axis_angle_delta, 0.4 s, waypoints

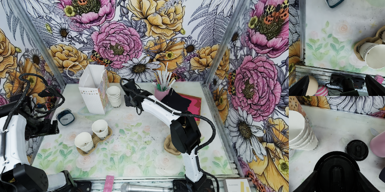R 449 -6 179, 67 13 -73, 20 -98 1, 66. L 203 400 227, 16 4 -99, 17 -99 -1, 94. Camera -135 -59 896, 64 -1 -77, -2 -100 0

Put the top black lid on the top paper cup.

right position: -4.2 4.7 3.9; rotation: 0.09 -0.04 1.00 14.4; gripper: 5.6
left position: 0.0 0.0 0.0; rotation: -0.94 0.10 -0.31 0.2; gripper: 9.4
